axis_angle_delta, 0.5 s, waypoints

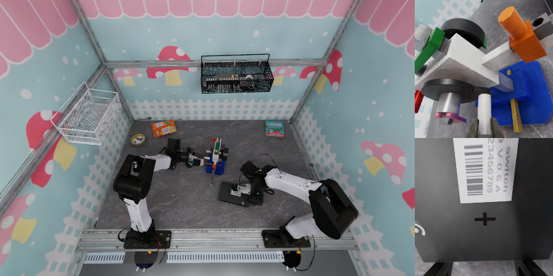R 177 -188 20, -2 -2 -100, 97 -25 -1, 62. L 371 62 95, 19 -92 -35, -70 13 -70, 12. Camera -125 46 876, 63 -1 -78, -1 -100 0

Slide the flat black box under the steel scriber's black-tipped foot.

right position: 1.4 4.8 0.0; rotation: 0.73 -0.36 -0.58 1.8; gripper: 6.2
left position: 0.0 0.0 0.0; gripper: 0.0
